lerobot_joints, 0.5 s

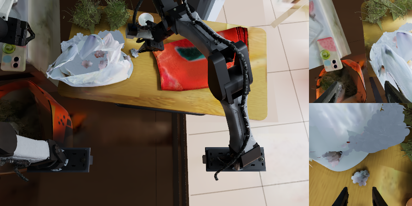R joints 28 139 114 -48 -39 -63, 413 31 59, -9 66 -74, 99 14 0, 38. L joints 14 92 99 -76 10 24, 349 366 255, 37 -10 -92, -22 -98 1, 70. Camera -2 0 871, 23 -3 -97, 0 -100 3
{"right_j1.pos": 28.4, "right_j2.pos": 138.6, "right_j3.pos": 113.6, "right_j4.pos": -47.8, "right_j5.pos": -38.9, "right_j6.pos": -63.4, "right_grip.pos": 41, "left_j1.pos": 13.9, "left_j2.pos": 92.4, "left_j3.pos": 99.1, "left_j4.pos": -76.2, "left_j5.pos": 10.4, "left_j6.pos": 24.4, "left_grip.pos": 75}

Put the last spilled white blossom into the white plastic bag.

{"right_j1.pos": 28.3, "right_j2.pos": 139.4, "right_j3.pos": 113.1, "right_j4.pos": -47.0, "right_j5.pos": -39.0, "right_j6.pos": -63.2, "right_grip.pos": 41, "left_j1.pos": 13.9, "left_j2.pos": 92.4, "left_j3.pos": 99.1, "left_j4.pos": -76.2, "left_j5.pos": 10.4, "left_j6.pos": 24.4, "left_grip.pos": 75}
